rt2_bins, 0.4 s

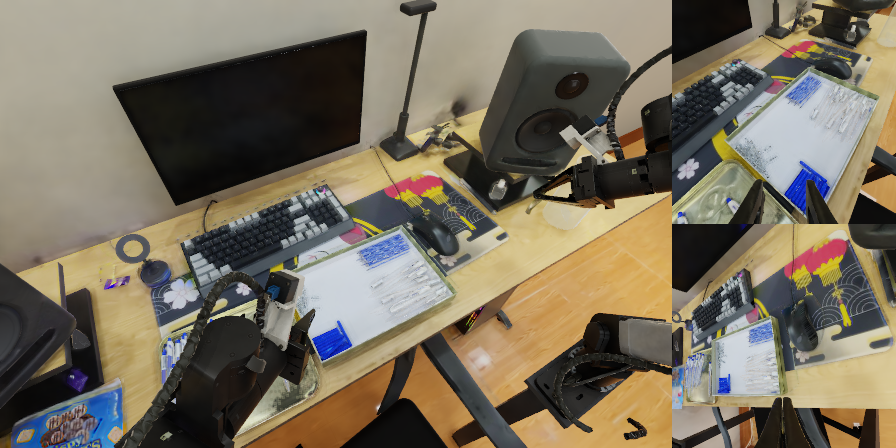R 247 -437 225, 64 36 -68, -14 -81 -57, 3. L 273 18 169, 54 -73 -43, -80 -59 0, 31. Camera 53 77 644, 56 -30 -77, -48 -88 0

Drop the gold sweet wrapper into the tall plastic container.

0 118 83 134 102 124 107 252 128 128 128 128 128 128 168
